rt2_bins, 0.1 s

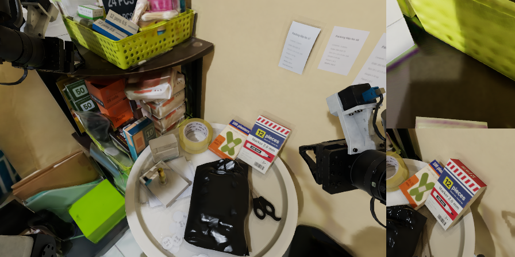R 217 -189 233, 78 22 -59, 28 -96 0, 43. L 400 364 283, 77 -1 -63, -3 -100 -2, 74. Camera -28 12 534, 68 7 -73, 9 -100 -1

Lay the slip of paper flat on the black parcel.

0 128 128 128 128 128 128 137 128 128 128 128 128 128 55
